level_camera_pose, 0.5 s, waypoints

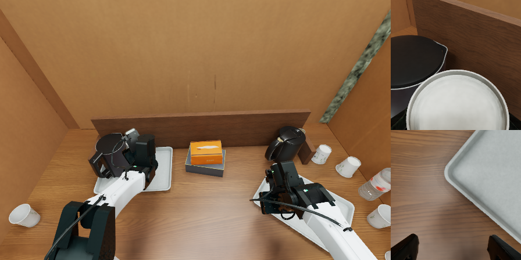R 253 667 268, 0 95 32, 100 -1 3, 54. L -266 606 492, -54 35 77, 80 -8 60, 59. Camera 820, -1 73 69, 100 2 0
R563667317500595532600499503054 L434652373446535577580492560059

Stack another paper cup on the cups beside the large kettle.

L431651389437528573575494566048
